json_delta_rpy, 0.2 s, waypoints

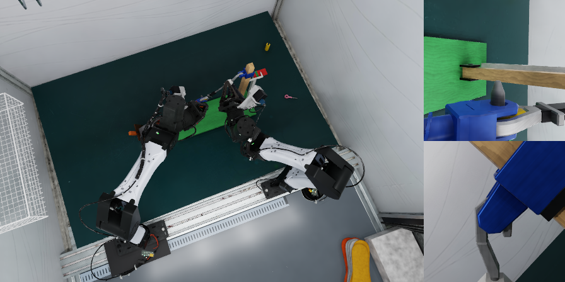R 369 -181 268, 98 -15 9, -2 -62 -79, 21. L 346 -83 199, 34 -76 -55, 0 -59 81, 14. Camera 9 12 1093, 23 -8 -97, -34 -94 0

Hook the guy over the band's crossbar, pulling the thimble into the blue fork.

{"right": {"position": {"x": 2.1, "y": 16.7, "z": -24.9}, "rotation": {"roll": -3.8, "pitch": 3.5, "yaw": 3.3}, "grip": 0.00}, "left": {"position": {"x": 4.9, "y": 0.6, "z": 0.1}, "rotation": {"roll": 0.4, "pitch": -0.5, "yaw": 0.6}, "grip": 0.00}}
